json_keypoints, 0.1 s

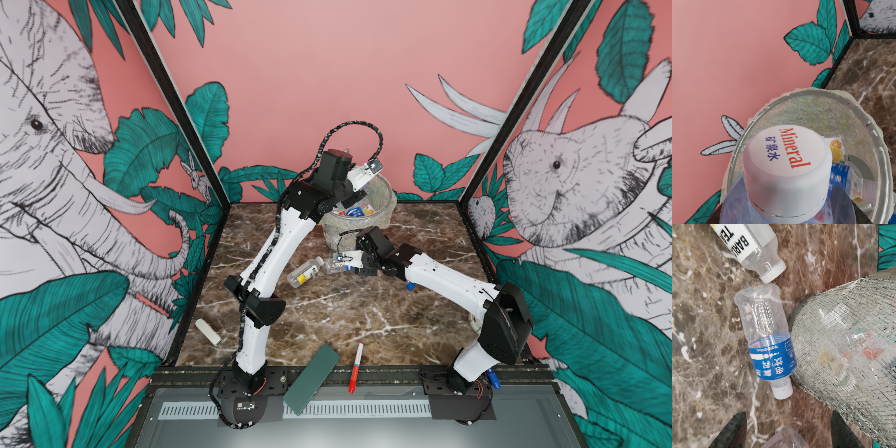R 338 -15 164, 52 34 -79, 85 -6 53, 50. L 446 -6 407, 75 -47 -46, -66 -54 -52, 53. Camera -101 61 890, 63 -1 -78, -1 -100 0
{"right": {"points": [275.9, -55.3, 258.6, 308.3, -12.7, 145.6, 367.6, -16.6, 182.9]}, "left": {"points": [356.3, 50.8, 462.7, 422.4, -25.3, 388.3, 470.3, 13.6, 426.4]}}

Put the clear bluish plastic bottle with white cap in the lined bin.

{"right": {"points": [278.2, -16.6, 241.2, 310.0, 11.5, 123.5, 369.8, 12.9, 161.2]}, "left": {"points": [383.8, 42.7, 471.3, 462.8, -39.0, 420.1, 501.3, 5.3, 453.3]}}
